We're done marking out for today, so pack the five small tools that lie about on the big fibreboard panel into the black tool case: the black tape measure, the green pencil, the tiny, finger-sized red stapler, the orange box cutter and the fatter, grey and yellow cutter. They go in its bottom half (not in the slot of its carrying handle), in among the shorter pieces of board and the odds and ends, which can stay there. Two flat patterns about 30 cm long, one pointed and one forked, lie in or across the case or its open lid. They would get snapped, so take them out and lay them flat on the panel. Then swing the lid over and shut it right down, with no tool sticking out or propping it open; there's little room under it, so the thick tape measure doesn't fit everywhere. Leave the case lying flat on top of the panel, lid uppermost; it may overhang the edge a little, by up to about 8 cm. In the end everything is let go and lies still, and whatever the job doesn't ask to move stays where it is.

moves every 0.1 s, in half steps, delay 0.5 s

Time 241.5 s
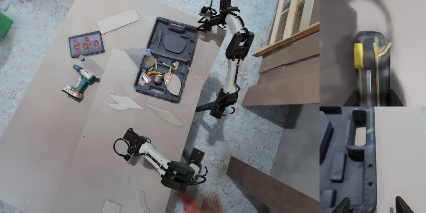C585 R565721420426564519530506595057 L457728205470590468423498564035

hold
L504452503
L507404506500504500490
L516378525500516500490
L524362542502530504490
L537382560501542506490
L547412571499552503490
L550444572498554501490
L551464566498556501490
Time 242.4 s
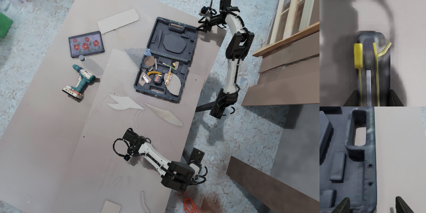C585 R565721420426564519530506595057 L458723205473591468424500565035

L552472564498556501490
L544470570503556505490
L535466579506556508490
L532464582509556509490
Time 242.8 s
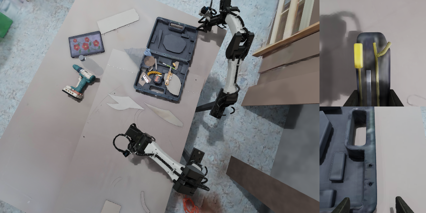C585 R565721420426564519530506595057 L463711217464590476441498581035

L531464585510556511490
L531464585510556511490
L534464586511556510490
L532464587511556510490
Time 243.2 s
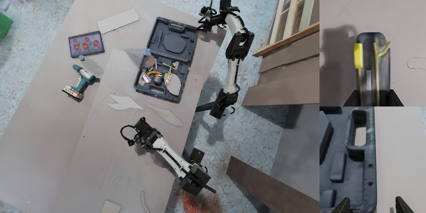C585 R565721420426564519530506595057 L473712226464592483465504594035

L535464587511558510490
L533462588514558511490
L536462589514558511490
L537462591515558508490
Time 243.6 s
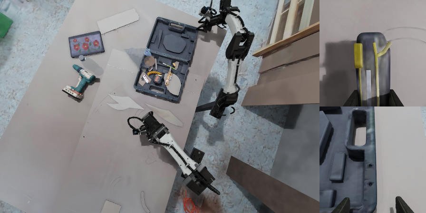C585 R565721420426564519530506595057 L479712237461592493493504600035

L537460593515558508490
L537460596515558508490
L535460601516558510490
L533458606518558509490
